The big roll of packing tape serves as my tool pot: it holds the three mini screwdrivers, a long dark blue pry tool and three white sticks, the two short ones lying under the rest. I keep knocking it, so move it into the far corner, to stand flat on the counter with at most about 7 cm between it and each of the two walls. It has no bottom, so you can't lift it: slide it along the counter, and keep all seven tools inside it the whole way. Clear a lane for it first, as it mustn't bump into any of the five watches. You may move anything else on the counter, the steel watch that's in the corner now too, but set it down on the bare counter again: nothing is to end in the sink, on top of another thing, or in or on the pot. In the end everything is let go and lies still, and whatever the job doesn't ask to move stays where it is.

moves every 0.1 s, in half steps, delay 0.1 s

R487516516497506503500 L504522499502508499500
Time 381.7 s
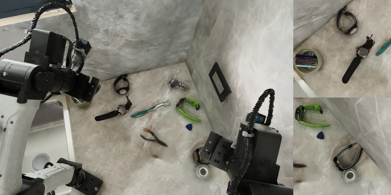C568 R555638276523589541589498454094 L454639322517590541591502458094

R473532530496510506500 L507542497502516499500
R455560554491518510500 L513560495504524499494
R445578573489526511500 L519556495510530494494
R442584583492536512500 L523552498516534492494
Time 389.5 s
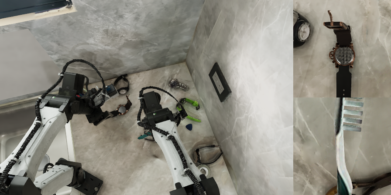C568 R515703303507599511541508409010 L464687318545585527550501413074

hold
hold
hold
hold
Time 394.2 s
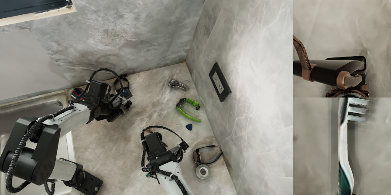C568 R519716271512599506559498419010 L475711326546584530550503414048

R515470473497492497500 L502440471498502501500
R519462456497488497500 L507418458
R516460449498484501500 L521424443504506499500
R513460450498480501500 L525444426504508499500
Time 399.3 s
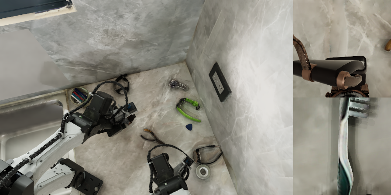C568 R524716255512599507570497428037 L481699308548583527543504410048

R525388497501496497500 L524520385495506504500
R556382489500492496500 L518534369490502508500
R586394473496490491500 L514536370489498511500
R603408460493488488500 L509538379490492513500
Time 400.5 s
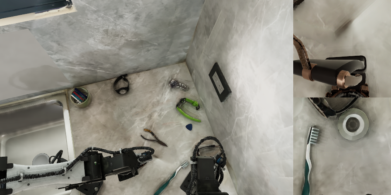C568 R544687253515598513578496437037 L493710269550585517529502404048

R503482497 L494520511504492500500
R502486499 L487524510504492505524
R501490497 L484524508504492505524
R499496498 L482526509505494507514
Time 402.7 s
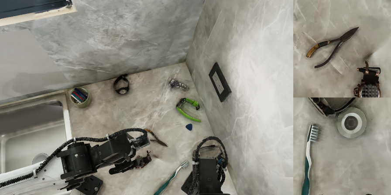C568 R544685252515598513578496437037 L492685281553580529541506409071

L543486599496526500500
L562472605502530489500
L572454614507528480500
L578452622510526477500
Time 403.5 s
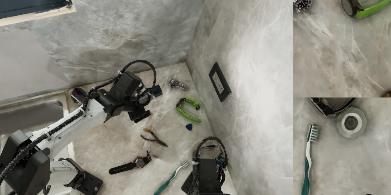C568 R544685252515598513578496437037 L503687322552582523537503407071

L584502616507518480500
L583510614505518481495
L582516612505516481495
L570510591504514483500
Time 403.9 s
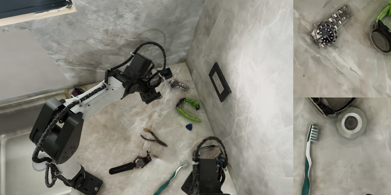C568 R544685252515598513578496437037 L515692341556580523533503406068

L555504571505512485500
L536492537501512487500
L522484519502512489500
L512482508500510489500
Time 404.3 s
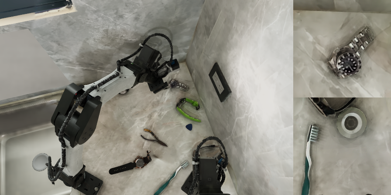C568 R544685252515598513578496437037 L522695352559578523532504405067

L508484505501510491500
L508486505499508492500
L508486505499508492500
L508488503499508492500
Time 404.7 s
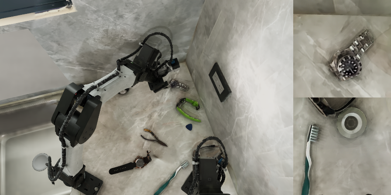C568 R544685252515598513578496437037 L523694352560576523530504405067

L505498496498506494500
L502504495
L502504495
L501504497
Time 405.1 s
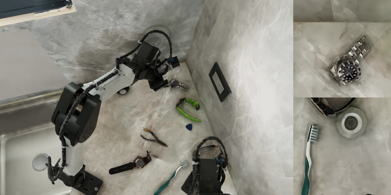C568 R544685252515598513578496437037 L524693353563574521528503404067

hold
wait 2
L510522503499498503500
L521540505
L533560507497496503500
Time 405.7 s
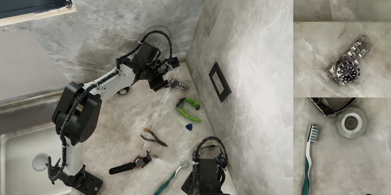C568 R544685252515598513578496437037 L524695353563575520527502404067

L540566510
L546556512502494499500
L544546519504492499500
L537530524506490500500
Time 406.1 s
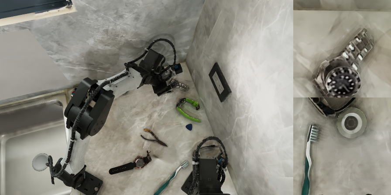C568 R544685252515598513578496437037 L528708352562577516526499404067

L534520526506490500500
L522506519506492500495
L515498516506492500495
L507494512505492502490
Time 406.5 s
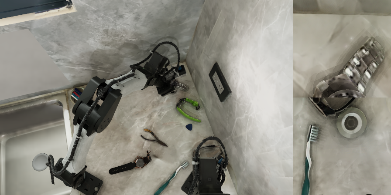C568 R544685252515598513578496437037 L533712354563576517527499404063

L504496511505494502490
L504496509503494503490
L505498507503494503490
L504498505503494501490
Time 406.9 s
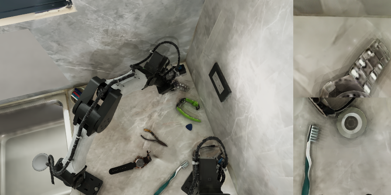C568 R544685252515598513578496437037 L533711355563576518528500404049

L503500503501496502490
L498504501501498502490
L494506500499498503490
L494506500499498503490
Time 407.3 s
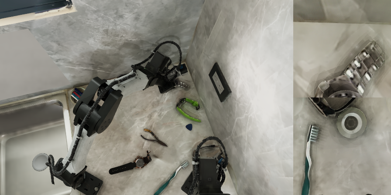C568 R544685252515598513578496437037 L534711355563575520529502404036

L496506500499498503495
L496506500499498503495
L490482495498500501495
L486458492498500501505
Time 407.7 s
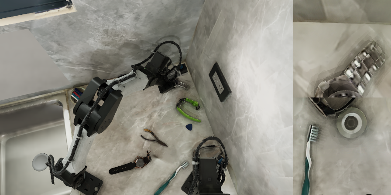C568 R544685252515598513578496437037 L534711355563575521530501404036

L469428482
L455400468
L437396443
L429400427505500496500
L438424428506502493500
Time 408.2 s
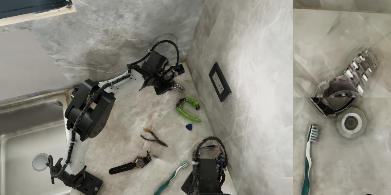C568 R544685252515598513578496437037 L527705349559578519531499405036

L453446439508502493500
L478456470510502492500
L494458490509502490500
L506454504511504489500
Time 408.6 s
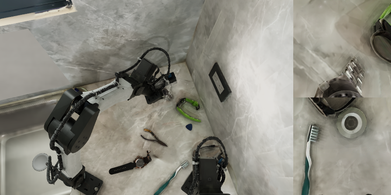C568 R544685252515598513578496437037 L519702339557580517532498405036

L507452506513504489500
L507452506513504489500
L507452506512504487500
L507456506511504489500
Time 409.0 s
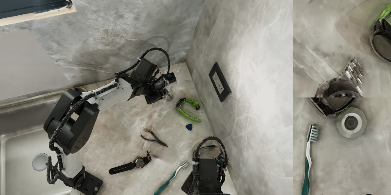C568 R544685252515598513578496437037 L519701339558580518532499405036

L506466504507502491500
L505482502504502494500
L504496499
L500502496
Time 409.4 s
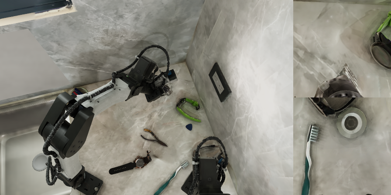C568 R544685252515598513578496437037 L519696340561576522532502405036

L500504496
L500502496
hold
hold
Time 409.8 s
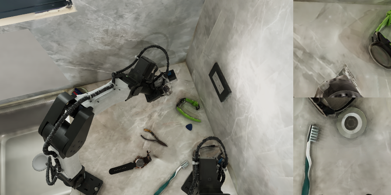C568 R544685252515598513578496437037 L519696340561576521531501405036

hold
hold
L495500472499502503500
L492498445
L495494405498506505500
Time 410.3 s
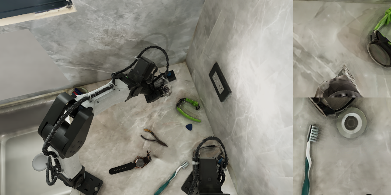C568 R544685252515598513578496437037 L518697338561577520531501405036

L506484382500506506500
L534484377501504508500
L549492384502500510500
L561508403501496513500
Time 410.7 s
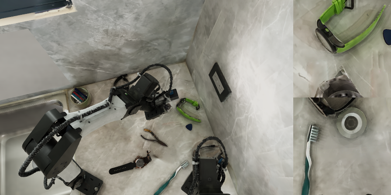C568 R544685252515598513578496437037 L521694317562578514522501402036

L564522415499492513500
L522544463500486511500
L485564506502484510500
L454582537501482508500
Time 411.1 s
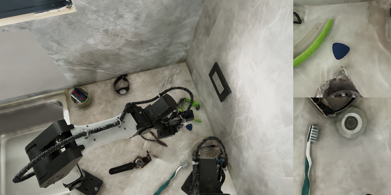C568 R544685252515598513578496437037 L530695301561579510516500401036

L446590543502484510500
L459572537503488507500
L470558529502494506500
L482546515502498506500
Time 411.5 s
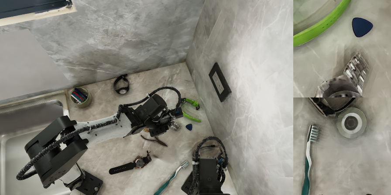C568 R544685252515598513578496437037 L522705307558580514523501403036

L494536511
L500530504
L499530503498500507500
L496530501498500507524
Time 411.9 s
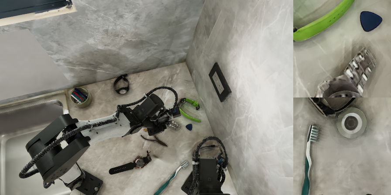C568 R544685252515598513578496437037 L521706308559579516523502403036

L496530500497498508524
L496530500497498508514
L493532498495498508500
L493530498497498508500
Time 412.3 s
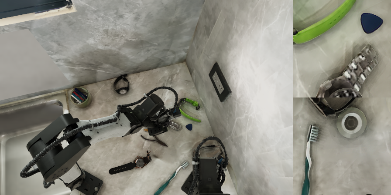C568 R544685252515598513578496437037 L522707308559579516523502403059

L496518500498498505500
L496508501
L498502501
hold
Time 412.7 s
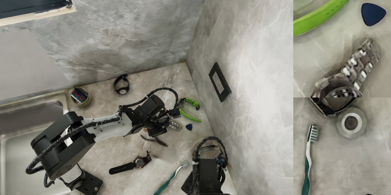C568 R544685252515598513578496437037 L521709308557581515523501403059

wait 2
L497502503
L497502503
L494472500
L489444500
L470406499500492500500
L455368505503486497500
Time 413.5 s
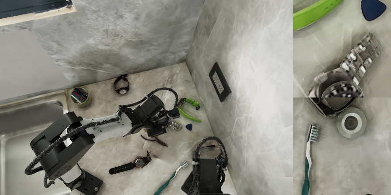C568 R544685252515598513578496437037 L520708307555582514523501403059

L415382514506466493508
L377420515502448495508
L345470511497436497510
L334500509494428500506
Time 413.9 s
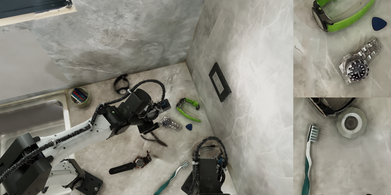C568 R544685252515598513578496437037 L508690310558577527539504408068

L337502512497426497509
L343494516502426495506
L342492518504426494509
L343494516504426494506
